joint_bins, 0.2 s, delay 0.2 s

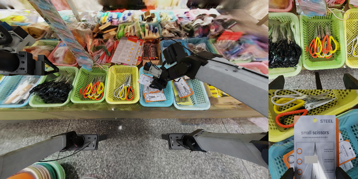R joints 24 89 71 -48 -16 -39, 314 -121 172, 25 41 -87, 91 -41 7, 63. L joints 13 78 99 -85 7 12, 277 353 328, 47 -2 -88, -2 -100 2, 92. Camera 54 -11 575, 46 0 -89, -1 -100 -1

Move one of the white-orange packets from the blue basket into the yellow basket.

141 139 141 127 130 130 155 128 128 128 128 128 128 255
